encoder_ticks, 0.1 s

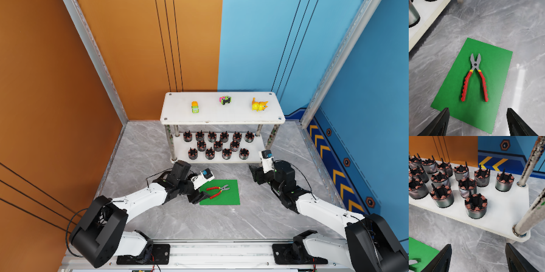R joints 20 68 23 19 0 0, 335 -177 129, 84 32 -43, 35 -94 0, 64. L joints -32 78 35 -7 27 27, 237 64 84, 24 -69 -68, -94 -35 2, 69. Camera -133 65 874, 66 0 -76, 0 -100 0
2281,2820,2315,2269,2047,2049,64,1683,2932,2446,1966,2357,2351,69

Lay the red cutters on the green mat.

2281,2813,2314,2262,2041,2047,65,1687,2921,2456,1967,2367,2356,70
